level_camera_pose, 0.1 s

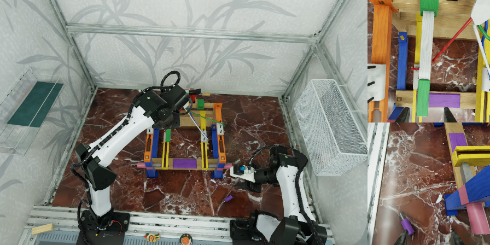R 209 828 300, -71 70 13, 11 -8 99, 42. L -59 705 489, 3 90 44, 100 -5 4, 34. Camera 967, 0 82 57, 100 0 0
R552707325429570513511492599042 L485676372503590544600495504034

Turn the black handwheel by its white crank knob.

R552717319434575500497497600043 L484676375505592538597486520034
